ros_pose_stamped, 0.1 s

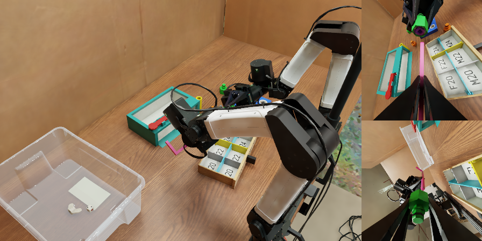R 285 -34 160, 18 98 -10, -44 -1 -90, 32. L 301 91 147, 27 -74 -61, -87 10 -49, 8. Camera -44 666 779, 46 -60 -66, -79 -61 0
right_pose: {position: {x: 0.2851, y: -0.0342, z: 0.1602}, orientation: {x: -0.705, y: 0.230, z: 0.089, w: 0.665}}
right_gripper: {position: 0.0317}
left_pose: {position: {x: 0.3015, y: 0.0910, z: 0.1469}, orientation: {x: 0.523, y: -0.731, z: 0.423, w: 0.120}}
left_gripper: {position: 0.0076}

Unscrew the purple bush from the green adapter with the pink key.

right_pose: {position: {x: 0.2838, y: -0.0340, z: 0.1542}, orientation: {x: -0.703, y: 0.244, z: 0.097, w: 0.661}}
right_gripper: {position: 0.0000}
left_gripper: {position: 0.0000}
